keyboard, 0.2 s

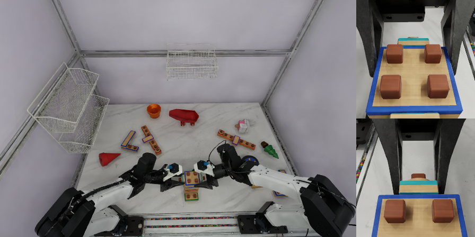R 81 760 295, -87 49 -7, -8 1 100, 65. L 17 763 290, 92 40 6, 7 -1 -100, 33. Camera 878, 0 76 65, 100 0 0

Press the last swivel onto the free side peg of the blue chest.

R> d2 f3 l1 z22 L> d1 r5 w2 i1 l1 z23
